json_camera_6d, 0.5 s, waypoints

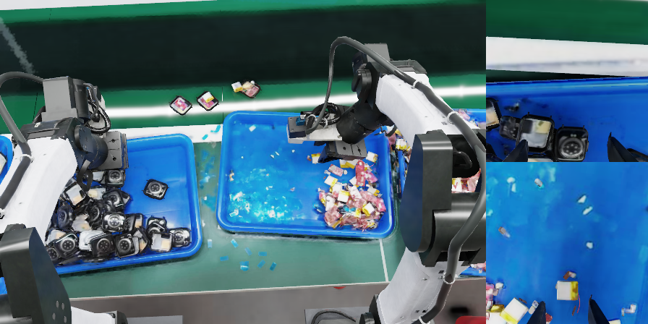R 153 -22 851, -39 39 84, -9 -92 39, 31. L -259 -11 832, -1 6 100, 100 -9 2, 60. Camera 828, -2 -38 -92
{"right": {"position": [0.153, -0.022, 0.851], "rotation": [-0.917, -0.076, -0.391, -0.088, -0.919, 0.386], "gripper": 0.031}, "left": {"position": [-0.259, -0.011, 0.832], "rotation": [-0.093, -0.994, 0.059, 0.996, -0.092, 0.018], "gripper": 0.060}}

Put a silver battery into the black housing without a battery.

{"right": {"position": [0.151, -0.009, 0.878], "rotation": [-0.941, -0.088, -0.326, -0.056, -0.912, 0.406], "gripper": 0.032}, "left": {"position": [-0.259, -0.011, 0.832], "rotation": [-0.093, -0.994, 0.060, 0.996, -0.092, 0.018], "gripper": 0.060}}
